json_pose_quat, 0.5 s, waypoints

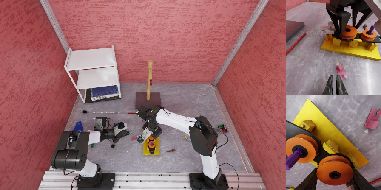R 248 -1 65, -1 2 -100, 70 71 1, 59. L 253 152 65, 24 -88 -41, -97 -26 -1, 7. Camera -116 57 901, 63 0 -77, 1 -100 1
{"right": {"position": [0.248, -0.001, 0.065], "rotation": [0.006, -0.377, -0.926, -0.006], "gripper": 0.059}, "left": {"position": [0.253, 0.152, 0.065], "rotation": [0.328, 0.666, -0.511, 0.433], "gripper": 0.007}}

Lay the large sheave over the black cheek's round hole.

{"right": {"position": [0.248, -0.001, 0.067], "rotation": [0.006, -0.381, -0.925, -0.007], "gripper": 0.049}, "left": {"position": [0.253, 0.151, 0.065], "rotation": [0.328, 0.665, -0.512, 0.433]}}
